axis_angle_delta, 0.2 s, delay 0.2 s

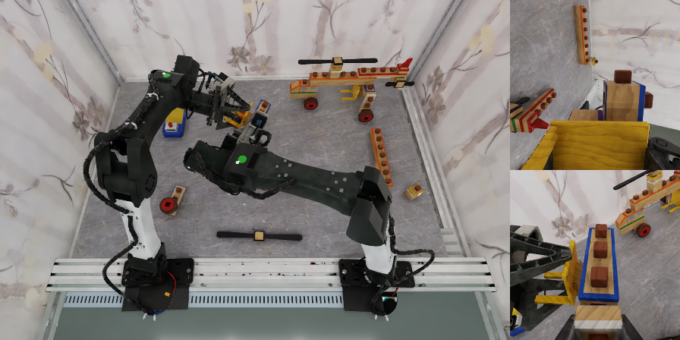R 304 43 254, 90 -19 -39, -32 -89 -32, 31. L 382 63 239, -9 -94 -32, -4 -32 95, 65. Camera -127 9 879, 47 2 -88, 1 -100 -2

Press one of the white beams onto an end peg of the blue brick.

right position: 0.8 -1.7 0.0; rotation: -0.27 -0.50 -0.82 8.0; gripper: 0.0
left position: -1.6 -0.6 0.6; rotation: -0.45 0.65 -0.62 3.4; gripper: 2.4
